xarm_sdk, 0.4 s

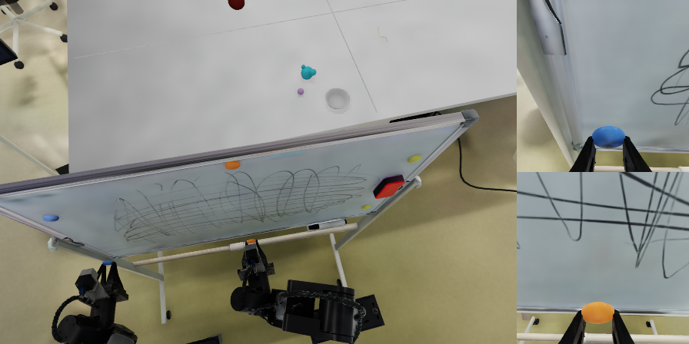R 255 -22 161, 97 -6 -23, -5 -100 6, 27. L 278 373 211, 97 -8 -24, -6 -99 8, 27. Camera 74 5 1142, 38 -9 -92, -23 -97 0
right.set_servo_cartesian([255.3, -21.8, 161.0, 164.6, -76.4, 12.3])
right.set_gripper_position(244)
left.set_servo_cartesian([277.8, 373.1, 210.5, 162.0, -75.3, 13.9])
left.set_gripper_position(242)

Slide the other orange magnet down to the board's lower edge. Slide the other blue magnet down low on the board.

right.set_servo_cartesian([270.6, -13.3, 117.2, 175.5, -77.8, 0.6])
right.set_gripper_position(151)
left.set_servo_cartesian([298.8, 372.5, 179.6, 175.9, -77.5, 0.1])
left.set_gripper_position(151)
